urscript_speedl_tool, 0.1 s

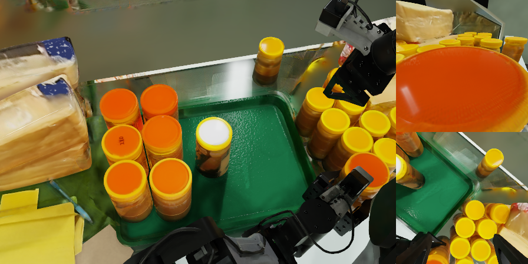R 248 482 417, -32 88 36, 63 -9 77, 81. L 308 661 292, 78 9 62, 62 1 -78, 61. Camera 728, 0 85 53, 100 0 0

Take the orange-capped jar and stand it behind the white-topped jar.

speedl(in_tool([0.000, 0.000, 0.000, 0.00, 0.00, 0.00]), a=5) # right
rq_move(29) # right
speedl(in_tool([0.000, -0.009, 0.002, 0.00, 0.00, 0.00]), a=5) # left
rq_move(132) # left
